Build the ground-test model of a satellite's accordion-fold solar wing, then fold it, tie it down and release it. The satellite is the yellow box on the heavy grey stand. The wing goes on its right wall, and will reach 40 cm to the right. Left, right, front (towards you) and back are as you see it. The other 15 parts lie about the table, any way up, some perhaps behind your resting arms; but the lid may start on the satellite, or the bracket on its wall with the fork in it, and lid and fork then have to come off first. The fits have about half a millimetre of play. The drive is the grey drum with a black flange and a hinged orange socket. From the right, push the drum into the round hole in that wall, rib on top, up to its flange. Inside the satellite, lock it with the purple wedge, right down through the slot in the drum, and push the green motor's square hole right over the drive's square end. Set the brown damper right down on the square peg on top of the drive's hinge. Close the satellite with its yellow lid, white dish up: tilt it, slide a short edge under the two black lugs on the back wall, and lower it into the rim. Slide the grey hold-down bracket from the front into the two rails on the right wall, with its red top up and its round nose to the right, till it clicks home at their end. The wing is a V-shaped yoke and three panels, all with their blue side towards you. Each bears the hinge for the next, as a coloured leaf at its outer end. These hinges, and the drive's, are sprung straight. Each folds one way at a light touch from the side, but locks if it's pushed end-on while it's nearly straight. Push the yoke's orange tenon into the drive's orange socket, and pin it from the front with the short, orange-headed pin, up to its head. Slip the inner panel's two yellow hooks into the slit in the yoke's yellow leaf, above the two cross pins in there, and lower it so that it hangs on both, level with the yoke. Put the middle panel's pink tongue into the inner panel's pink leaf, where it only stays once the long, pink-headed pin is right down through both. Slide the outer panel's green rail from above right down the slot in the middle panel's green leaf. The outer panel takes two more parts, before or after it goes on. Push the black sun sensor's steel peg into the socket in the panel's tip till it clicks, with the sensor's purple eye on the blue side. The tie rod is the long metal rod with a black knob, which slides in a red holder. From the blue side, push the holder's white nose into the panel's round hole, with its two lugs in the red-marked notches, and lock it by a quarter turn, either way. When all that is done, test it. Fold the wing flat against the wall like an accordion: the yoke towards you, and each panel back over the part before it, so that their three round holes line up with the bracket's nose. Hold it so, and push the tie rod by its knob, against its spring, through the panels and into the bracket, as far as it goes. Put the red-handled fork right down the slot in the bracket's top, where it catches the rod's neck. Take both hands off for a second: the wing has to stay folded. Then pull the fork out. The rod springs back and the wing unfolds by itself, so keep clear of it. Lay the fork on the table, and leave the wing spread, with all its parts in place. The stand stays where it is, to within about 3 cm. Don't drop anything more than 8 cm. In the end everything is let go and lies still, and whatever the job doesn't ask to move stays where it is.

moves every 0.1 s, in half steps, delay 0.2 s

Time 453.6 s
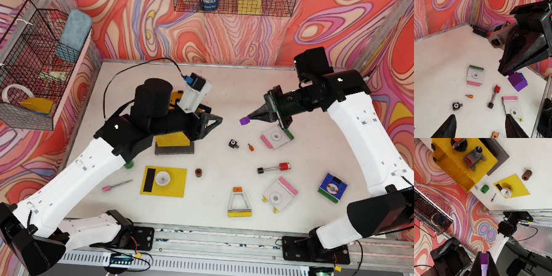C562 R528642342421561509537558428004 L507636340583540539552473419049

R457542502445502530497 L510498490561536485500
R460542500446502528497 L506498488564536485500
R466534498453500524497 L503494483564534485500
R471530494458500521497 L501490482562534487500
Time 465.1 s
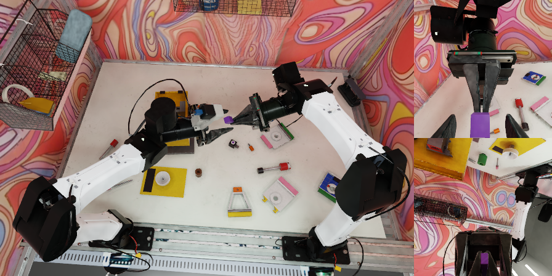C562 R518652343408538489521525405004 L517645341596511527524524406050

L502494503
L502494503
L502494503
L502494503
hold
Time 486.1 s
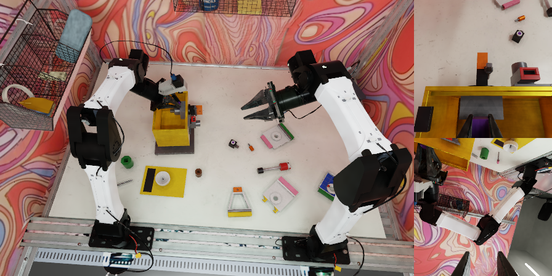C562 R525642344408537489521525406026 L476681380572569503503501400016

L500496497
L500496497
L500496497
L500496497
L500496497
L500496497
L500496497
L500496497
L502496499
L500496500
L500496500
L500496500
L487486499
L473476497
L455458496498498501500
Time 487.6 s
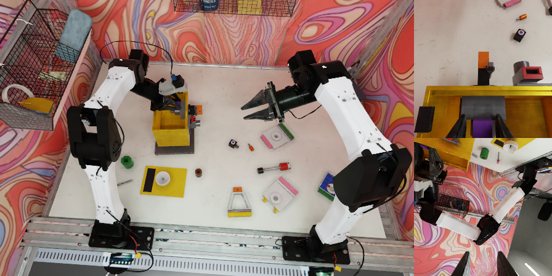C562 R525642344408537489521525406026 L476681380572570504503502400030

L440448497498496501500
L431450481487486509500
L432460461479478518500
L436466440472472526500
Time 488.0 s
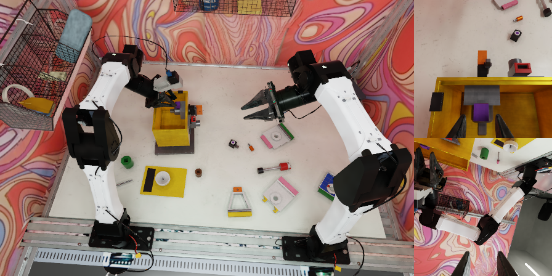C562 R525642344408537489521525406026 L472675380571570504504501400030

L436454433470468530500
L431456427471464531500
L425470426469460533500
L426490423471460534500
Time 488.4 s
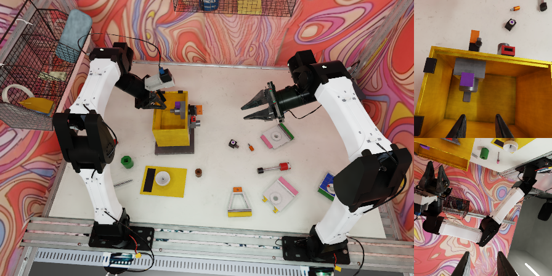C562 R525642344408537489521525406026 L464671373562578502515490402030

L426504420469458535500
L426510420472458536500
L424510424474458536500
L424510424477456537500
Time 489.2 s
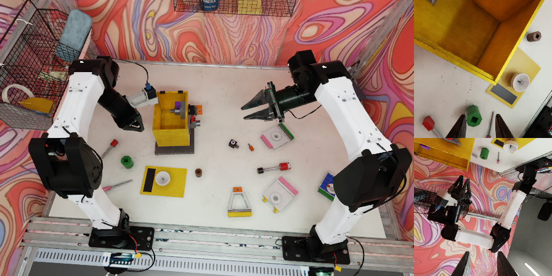C562 R525642344408537489521525406026 L446673350534594495554476419030

L443506440490468530500
L441508439490466530500
L447506445490470527500
L450502450495472526500
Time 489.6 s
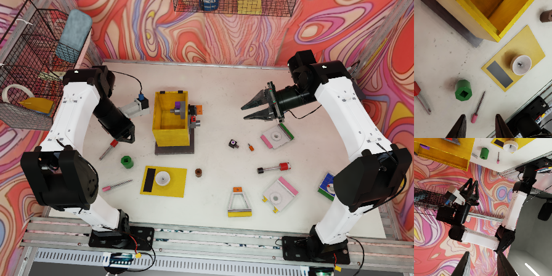C562 R525642344408537489521525406026 L439675340521597491569479430030

L456502453496474525500
L458506449495474524500
L460502460497476522500
L465500466499480518500
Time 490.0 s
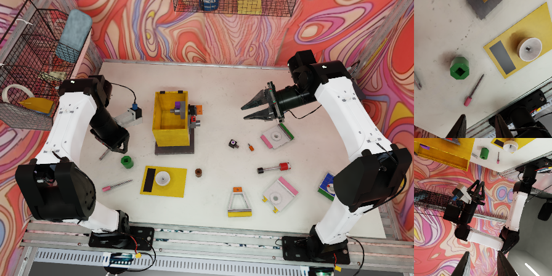C562 R525642344408537489521525406026 L433676333511599488578484440030

L469500471499482516500
L473500473498484514500
L475500476499486513500
L477500475499486513500
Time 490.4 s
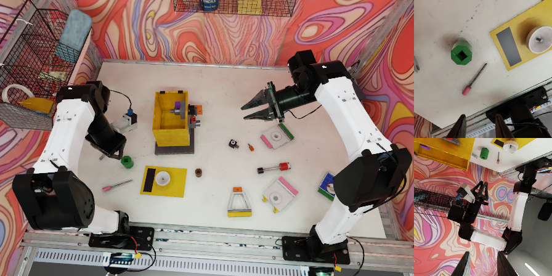C562 R525642344408537489521525406026 L430677328504599487583489446030

L478500474499488513500
L478498477501488512500
L483498483502490509500
L483498487500492507500
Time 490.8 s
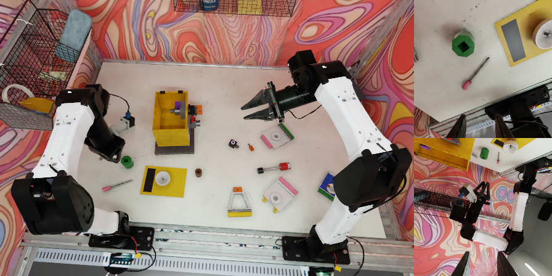C562 R525642344408537489521525406026 L428678326501599486586492449030

L486498491501494504500
L488498491501494504500
L488498491501494504500
L488496491501494504500
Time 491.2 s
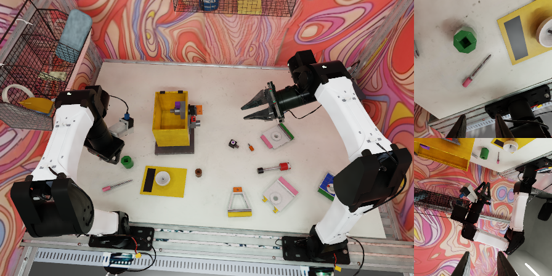C562 R525642344408537489521525406026 L428678325499599486587494451030

L488498491501494504500
L488498491501494504500
L488498491501496504500
L488498491
L490496493
L490498493
L491498492
L491498492
L493504508496488505534
L497510522492482506534
L498526544483474510518
L498536558479468513500
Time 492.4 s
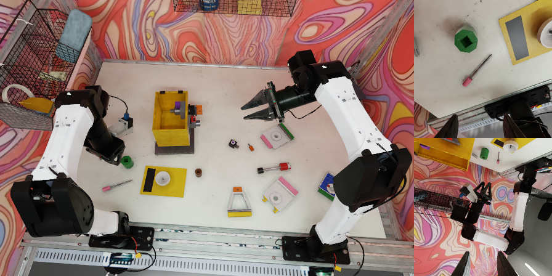C562 R525642344408537489521525406026 L427678325499599485588494453054

L501546562477466517500
L501550559480464520500
L496534542486472518500
L497532532489474518500
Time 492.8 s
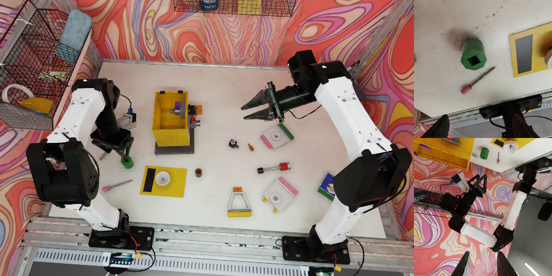C562 R525642344408537489521525406026 L429685334498596471593492465063

L495530526490478517500
L496532525489480516500
L496528518489484513500
L493522510491488512500
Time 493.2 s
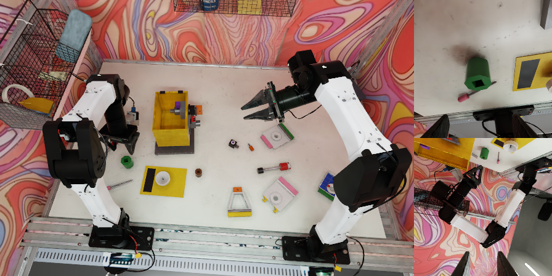C562 R525642344408537489521525406026 L430692340496593463597495476063

L491516502493492510500
L492516499492494509500
L490516497492496509500
L490518497490496507500
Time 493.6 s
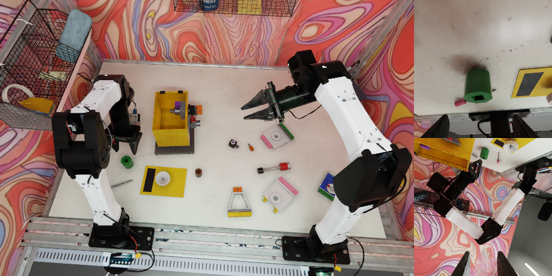C562 R525642344408537489521525406026 L430696341495591458598497482063

L490516497490496507500
L492514496490496507500
L490508497495498506500
L492502499498498507500
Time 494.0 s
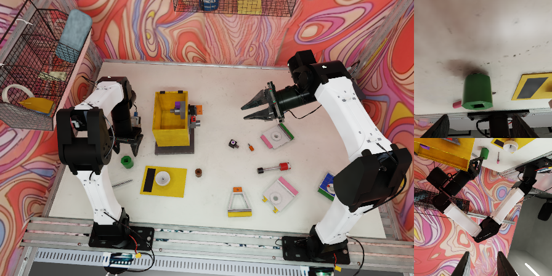C562 R525642344408537489521525406026 L430699340495588453599497483063

L492498499499500506500
L492498499499500506500
L492498499
L492498499
L492498499
L492498499
L492498499
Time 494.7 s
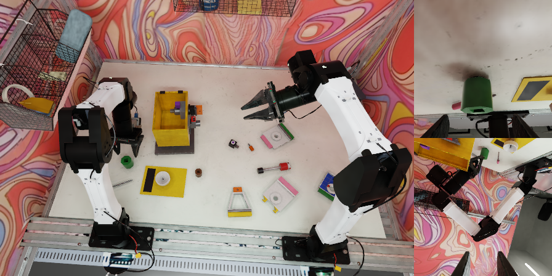C562 R525642344408537489521525406026 L430700340494588452599498484063

L493498498
L496498498
L496498498
L498498497
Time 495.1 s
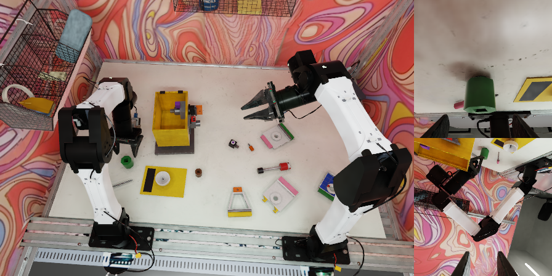C562 R525642344408537489521525406026 L430700340492588453599500483063

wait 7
L497508492497498500500
L493520488496496501500
L494530482
L493536480
L493532488
L494528495
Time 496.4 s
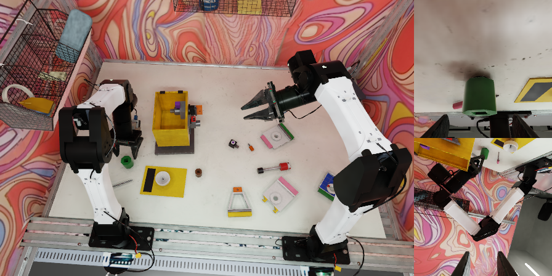C562 R525642344408537489521525406026 L429702338492587450599500484063

L493526498
L494522495
L494522495
L494522495
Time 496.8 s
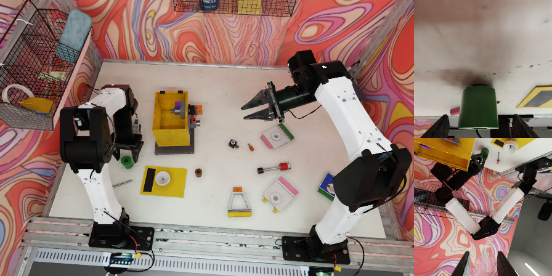C562 R525642344408537489521525406026 L429705336492586450599500484063

L494520495
L495518494
L495514496
L494510499
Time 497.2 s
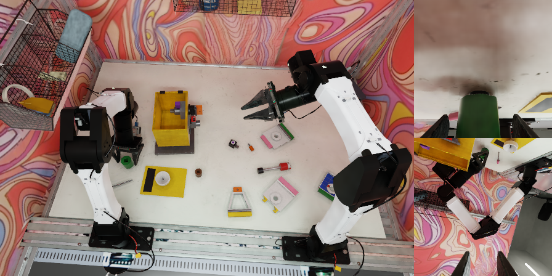C562 R525642344408537489521525406026 L429708335492586450599500484063

L496506501
L494506499
L496504498
L496504498
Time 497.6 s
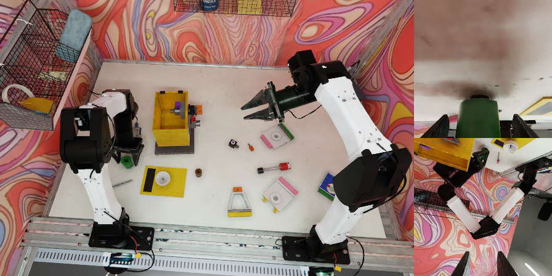C562 R525642344408537489521525406026 L429709335492586450599500484063

L496504498
L496504498
L496504498
L496502498
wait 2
L500498503502502499460
L500498503502502499460
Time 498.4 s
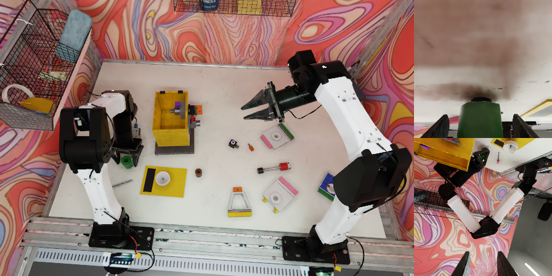C562 R525642344408537489521525406026 L428709335492586450599500485063

L498498501502500499460
L498498501502500499464
L500498500502500499464
L500498500502502499464
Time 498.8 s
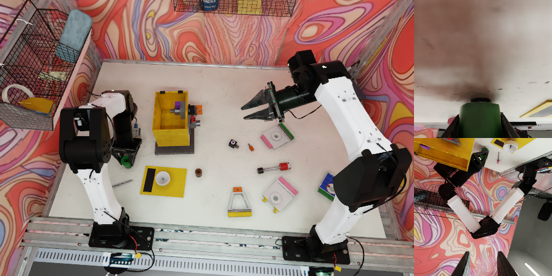C562 R525642344408537489521525406026 L428709335493586450599500485037

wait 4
L503482500
L504468502
L499452506508498504490
L493438508512496509490
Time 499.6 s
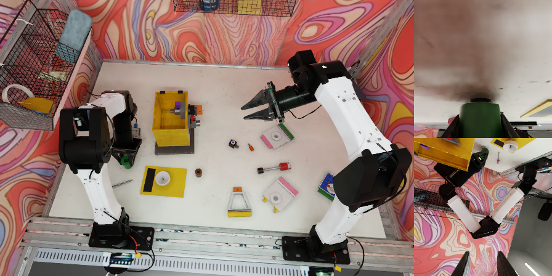C562 R525642344408537489521525406026 L428709335493587450599500485037

L485444516522490516490
L477456519527484523490
L472472523533480528490
L470484527537476530490
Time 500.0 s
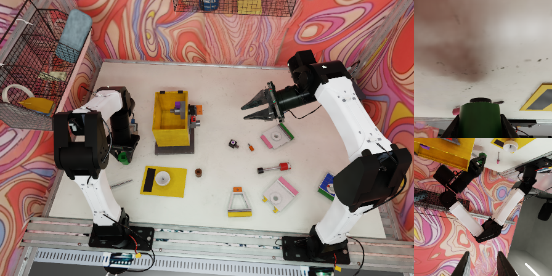C562 R525642344408537489521525406026 L427703336490590457599504486037

L469490533541474529490
L468490541546472528490
L467488547549472529490
L466484548550470528490
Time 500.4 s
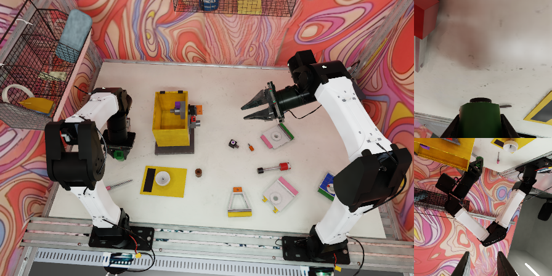C562 R525642344408537489521525406026 L424701338482594471598518497037

L466480548552470526490
L466476548553470525490
L466472548552468524490
L464470549554468522490
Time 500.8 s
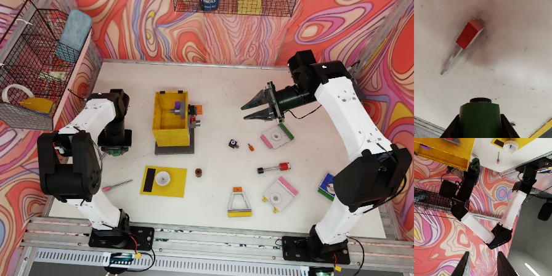C562 R525642344408537489521525406026 L420699342473596488595528514037

L464468546554466522490
L465464543554466520490
L470460547556468518490
L472460550559468519490
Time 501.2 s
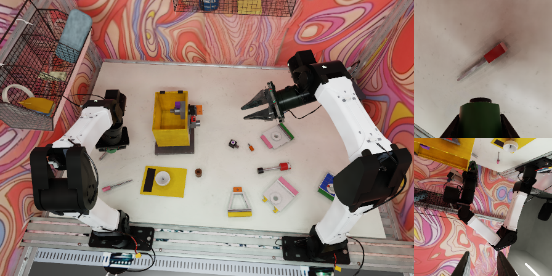C562 R525642344408537489521525406026 L416697345465594504589532532037

L486472555560474521490
L499484563563480521490
L519498570564488523490
L535504578568492522490
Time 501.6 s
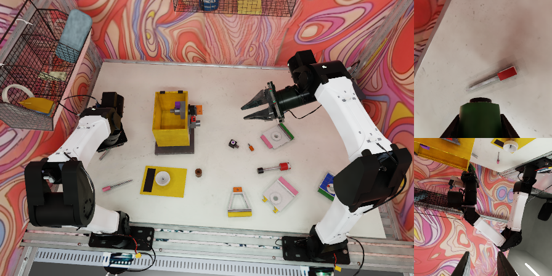C562 R525642344408537489521525406026 L413694348456588518581530550037

L544500577573492518490
L546492573576492516490
L545484564578492512490
L543476555578490507490
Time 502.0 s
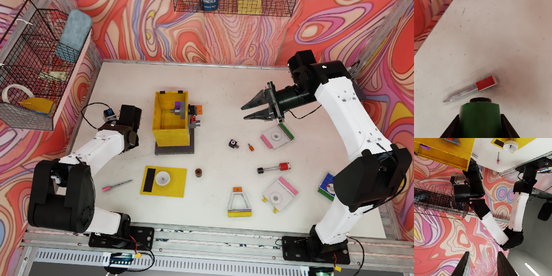C562 R525642344408537489521525406026 L419701353448577537579526556037

L539476546572490504490
L535476541567490500490
L526484535555490497490
L518490531543490498490
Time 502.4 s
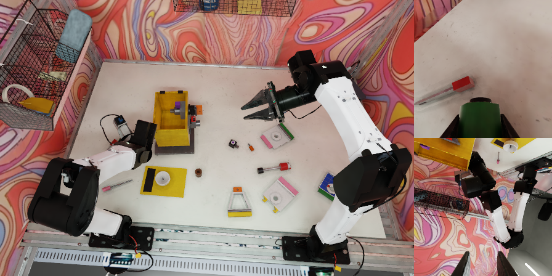C562 R525642344408537489521525406026 L425703356445563555578515560037

L513490528535492497490
L512488526530494497490
L509490523525496497490
L508494521520496497490
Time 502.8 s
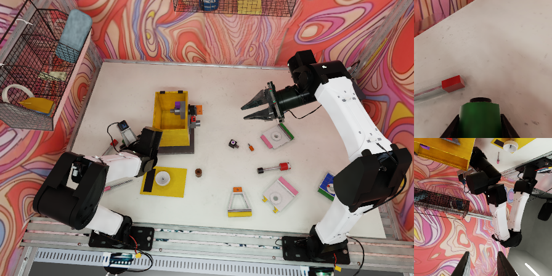C562 R525642344408537489521525406026 L427705357444555562577507563037

L507498520516496498490
L507502517514496499490
L507496517514496499490
L507492517514498499490
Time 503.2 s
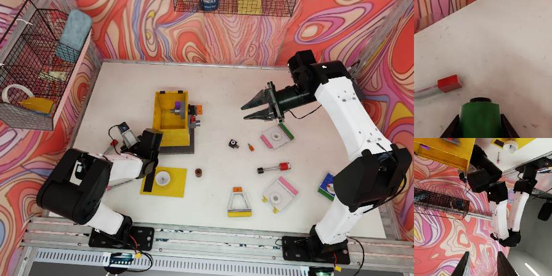C562 R525642344408537489521525406026 L428707358444553563577504564037

L507486517514498499490
L508486514514498499490
L508488514512498499490
L507488512512498499490
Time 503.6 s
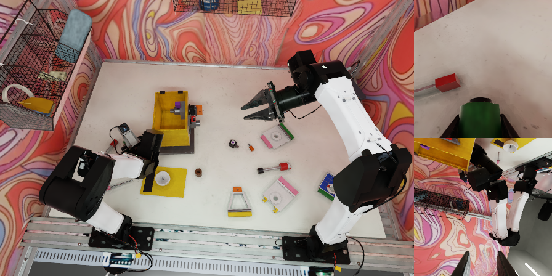C562 R525642344408537489521525406026 L428708358444553564576503564037

L508488514512498499490
L508488514512498499490
L508488514512498499490
L508488514512498499490
L508488514512498499490
L507488512510498500490
L503490510507498500490
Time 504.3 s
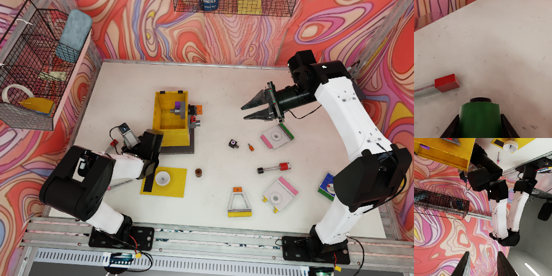C562 R525642344408537489521525406026 L428707358444552565576502564037

L502492509
L500494507
L502494506
L502494506
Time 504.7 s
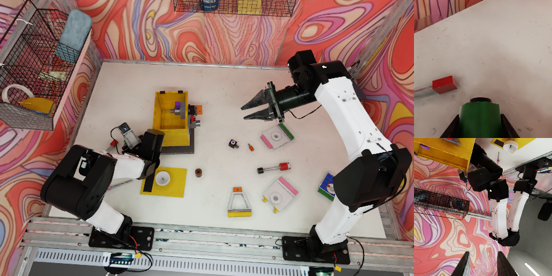C562 R525642344408537489521525406026 L428707359444550566576501565037

L502494506
L502496506
L502496506
L502496506
L502494506
L502494506
L502494506
L501500504
L501506504
L500506503
L501510502
L500510500
L499514498
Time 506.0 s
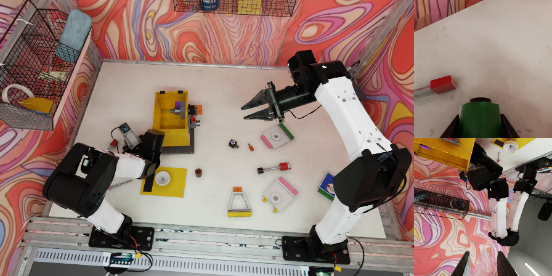C562 R525642344408537489521525406026 L428707359443550566576500565037

L498514497
L499512496
L498512494
L497514492496500501490
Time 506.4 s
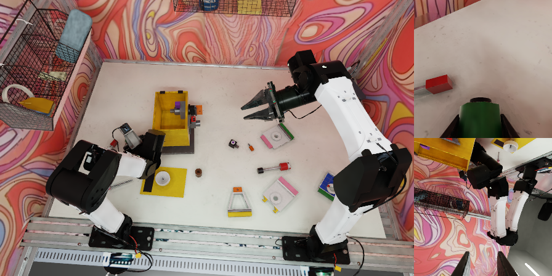C562 R525642344408537489521525406026 L429709360444549566576499565037

L496514491
L496514491
L496514491
L496514488494500502490
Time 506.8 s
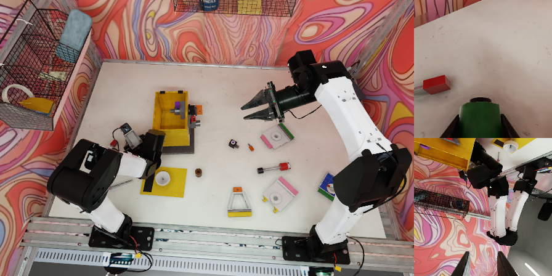C562 R525642344408537489521525406026 L429709361444549567576498565037

L496514488494500502490
L496516488494500502490
L494514489494500502490
L496514488492500503490
L495516486492500503490
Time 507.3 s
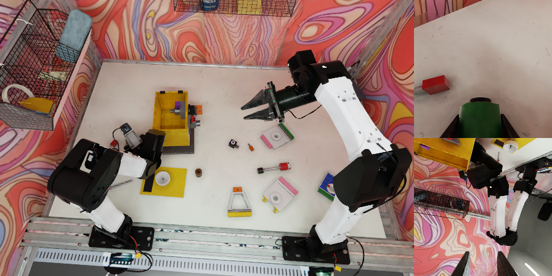C562 R525642344408537489521525406026 L429709361444549567576497565037

L495516486492500503490
L495516486492500503490
L495516486492500503490
L495516486492500503490
L495516486491500502490
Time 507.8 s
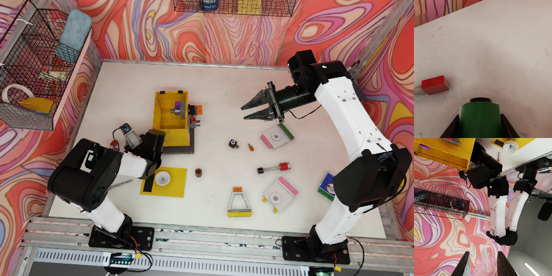C562 R525642344408537489521525406026 L429709361444548567576497565037

L495516486491500502490
L495516486490500503490
L495516486491500504490
L495516486491500504490
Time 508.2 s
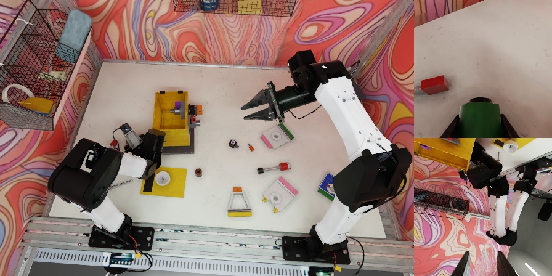C562 R525642344408537489521525406026 L429709361444548567576496565037

L495514486491500504490
L495516486490500503490
L495516486490500503490
L495516486490500503490
L495516486490502503490
L495516486490502503490
L495516486490502503490
L495516486490502503490
L495516486490502503490
L495516486490502503490
L495516486490502503490
L495516486490502503518
L495516486490502503518
L498514487490502503517
L499514488492502503500
L500508493494502502500
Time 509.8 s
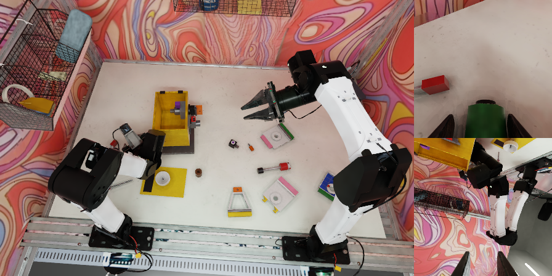C562 R525642344408537489521525406026 L429709361444548567575497566054

L504498505
L507488512508500497500
L507488512506500498500
L507488512508500497500
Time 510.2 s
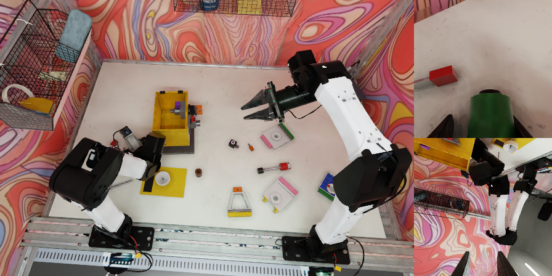C562 R525642344408537489521525406026 L428712358443551564576503566054

L504490512505500496500
L504490512506500498500
L504490512506500498500
L507488512506500498500
L505488514506500498500
L504488512505500496500
L504488512508500497500
L507490512506500498500
L507488512506502498500
L504490512505500496500
L504490512505500496500
L507488512506500498500
L516482501505502496509
L523476491505500496509
L527454490504502492505
L526434495505502486500
L497402522507502480500
